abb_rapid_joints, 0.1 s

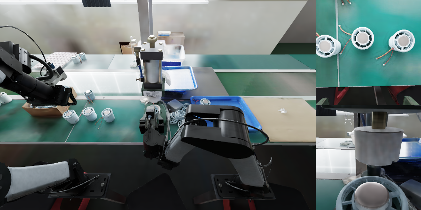R joints 74 126 49 81 73 -5, 269 39 121, 100 1 2, 1 -100 4, 54. L joints 23 69 71 -70 10 22, 246 385 221, 40 -1 -92, 0 -100 1, 75. Camera -79 11 565, 67 0 -74, 1 -100 0
T_ROB_R: MoveAbsJ [73.5,126.4,48.5,81.4,73.1,-5.4], vmax, fine, tool0;
T_ROB_R: g_MoveTo 53.6;
T_ROB_L: MoveAbsJ [23.4,68.8,70.7,-70.3,9.8,21.6], vmax, fine, tool0;
T_ROB_L: g_MoveTo 75.5;

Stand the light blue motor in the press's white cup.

T_ROB_R: MoveAbsJ [74.0,125.4,46.4,80.2,73.9,-3.0], vmax, fine, tool0;
T_ROB_R: g_MoveTo 42.2;
T_ROB_L: g_MoveTo 75.6;
